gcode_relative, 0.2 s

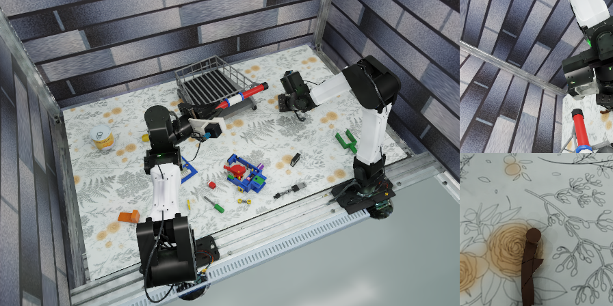R 431 -254 21, 68 -17 -71, -24 -97 0, 29. L 243 99 312, 29 -96 3, -43 -15 -89, 16. Camera -344 303 955, 55 -22 -81, -38 -92 0

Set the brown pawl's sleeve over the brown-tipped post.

T1 G91 G1 X0.1 Y0.4 Z0.1 A0.0 B0.0 C0.0 S29.6
T2 G91 G1 X0.0 Y0.0 Z0.0 A0.0 B0.0 C0.0 S16.8
